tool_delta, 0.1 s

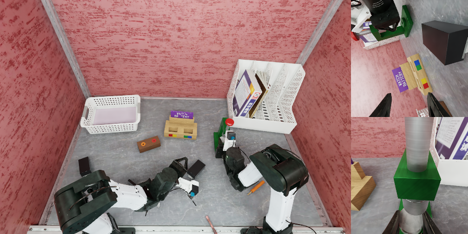R 254 816 537, -3 23 97, 100 1 3, 33. L 50 778 393, 49 33 80, -37 92 -15, 49. Camera 884, 2 77 64, 100 -2 0

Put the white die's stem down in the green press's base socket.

R501505506497503500467 L500500500500500500501
